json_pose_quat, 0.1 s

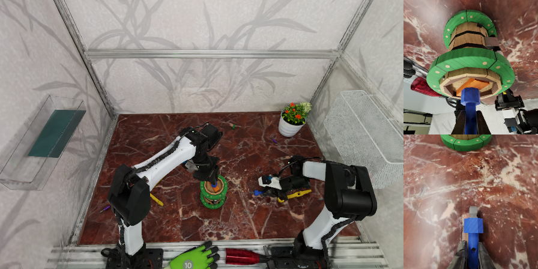R 249 -216 16, 0 71 -70, 100 0 0, 12. L 238 10 156, -20 -39 -90, 87 -49 2, 12. Camera -124 66 885, 63 -1 -78, -1 -100 1
{"right": {"position": [0.249, -0.216, 0.016], "rotation": [0.274, -0.653, -0.651, -0.272], "gripper": 0.012}, "left": {"position": [0.238, 0.010, 0.156], "rotation": [0.121, 0.843, 0.489, -0.187], "gripper": 0.012}}

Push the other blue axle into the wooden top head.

{"right": {"position": [0.249, -0.216, 0.019], "rotation": [0.274, -0.653, -0.652, -0.272], "gripper": 0.000}, "left": {"position": [0.239, 0.012, 0.149], "rotation": [0.108, 0.844, 0.491, -0.188], "gripper": 0.000}}
